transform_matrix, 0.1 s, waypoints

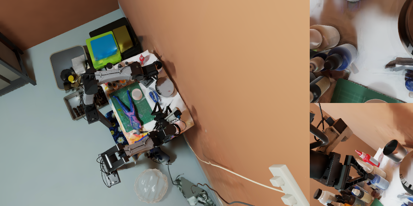R 432 -7 224, 30 94 -13, 60 -29 -74, 92. L 404 226 152, 20 27 -94, 40 -90 -17, 85. Camera 272 -289 1450, 10 25 -96, 93 -36 0
right matrix: 0.741 0.601 0.300 0.432 -0.145 -0.293 0.945 -0.007 0.656 -0.743 -0.130 0.224; gripper: 0.092
left matrix: 0.892 0.404 0.202 0.404 0.347 -0.899 0.268 0.226 0.289 -0.169 -0.942 0.152; gripper: 0.085

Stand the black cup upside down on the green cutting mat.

right matrix: 0.742 0.599 0.301 0.432 -0.147 -0.293 0.945 -0.007 0.654 -0.745 -0.129 0.224
left matrix: 0.720 0.659 0.219 0.438 0.536 -0.728 0.428 0.244 0.442 -0.190 -0.877 0.163; gripper: 0.086
